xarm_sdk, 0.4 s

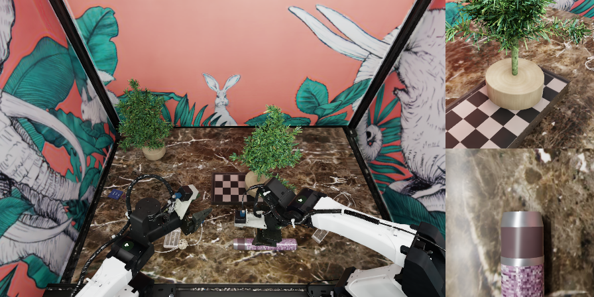R 167 -41 118, 0 46 -89, 100 -2 -1, 62. L 221 120 212, 60 -76 -25, -78 -62 1, 61. Camera -116 55 880, 64 0 -77, 0 -100 0
right.set_servo_cartesian([166.7, -41.3, 118.0, -179.3, -27.5, 88.3])
right.set_gripper_position(568)
left.set_servo_cartesian([221.0, 119.6, 211.7, 178.3, -75.5, -49.9])
left.set_gripper_position(560)

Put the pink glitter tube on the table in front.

right.set_servo_cartesian([167.7, -41.1, 120.1, -179.6, -27.2, 88.4])
right.set_gripper_position(571)
left.set_servo_cartesian([221.0, 119.5, 211.8, 178.4, -75.6, -50.1])
left.set_gripper_position(552)
